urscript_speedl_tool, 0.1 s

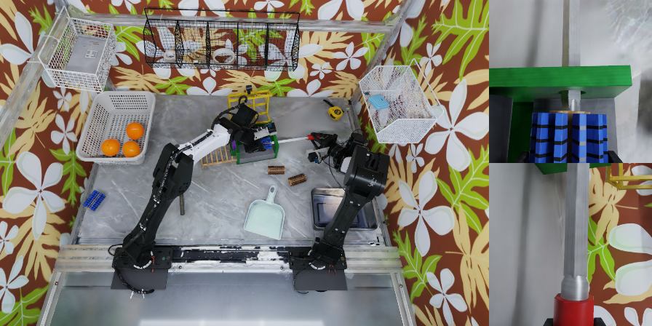R 312 913 644, -65 21 73, -5 -97 24, 24. L 91 906 601, 61 76 21, 18 12 -98, 48. Camera 981, 2 87 49, 100 -2 0

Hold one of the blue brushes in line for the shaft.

speedl(in_tool([0.000, 0.000, 0.000, 0.00, 0.00, 0.00]), a=5) # right
rq_move(205) # right
speedl(in_tool([0.000, 0.000, 0.000, 0.00, 0.00, 0.00]), a=5) # left
rq_move(244) # left
